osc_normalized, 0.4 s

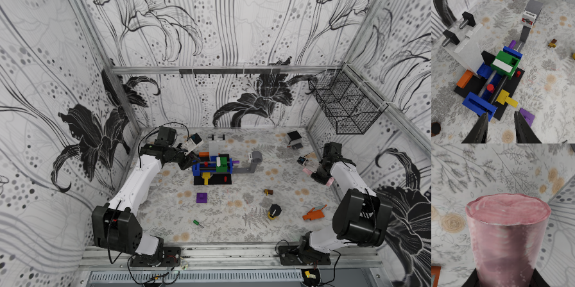R 318 -446 112, 32 -27 -91, 69 -59 42, 41. L 337 145 237, 36 -62 -70, -86 -50 0, 29. Camera -129 58 895, 64 0 -77, -1 -100 -1

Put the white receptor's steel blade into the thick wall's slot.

[-0.033, -0.013, -0.150, 0.030, 0.038, -0.015, 1.00, 0.000, 0.000, 0.000, 0.000, 0.000, 0.000, 0.39]
